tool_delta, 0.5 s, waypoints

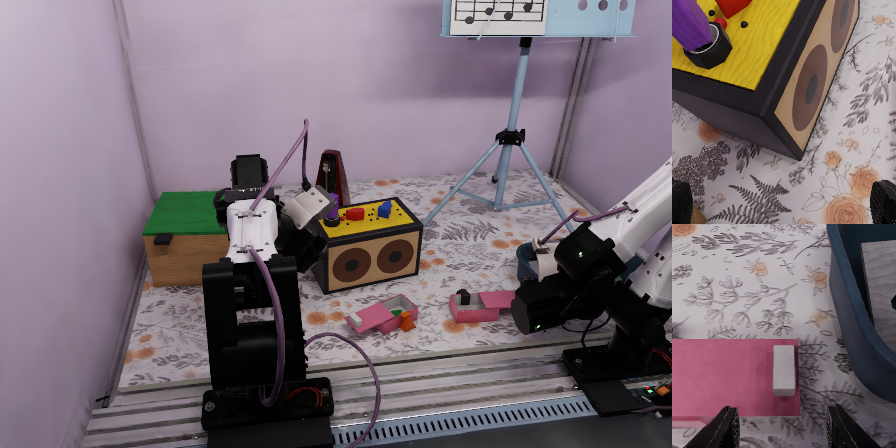R 362 614 762, -7 59 81, 100 -1 10, 33. L -47 518 790, 44 61 65, 67 25 -70, 71. Camera 688, 0 52 85, 100 -1 0

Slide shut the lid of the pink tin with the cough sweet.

R500500500500500500501 L556611597462528523501
